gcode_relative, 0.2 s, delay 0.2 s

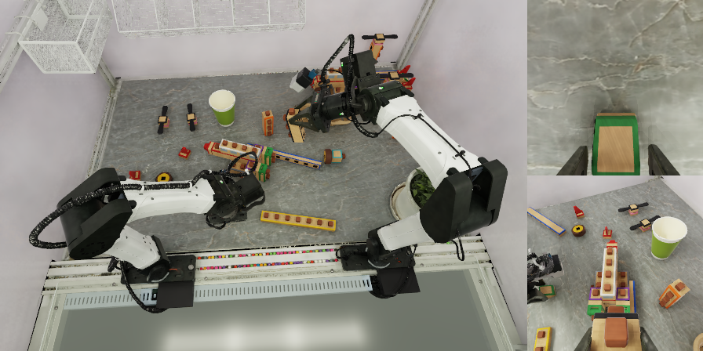R 313 -88 263, 25 81 -53, 94 -32 -6, 31. L 149 106 30, 25 4 -97, 7 -100 -2, 44. Camera -163 7 844, 47 -1 -88, -6 -100 -2

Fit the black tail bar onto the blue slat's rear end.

T1 G91 G1 X8.5 Y9.2 Z-8.1 A4.4 B4.2 C-5.1 S0.0
T2 G91 G1 X9.6 Y18.9 Z16.3 A-6.6 B2.6 C4.7 S50.3
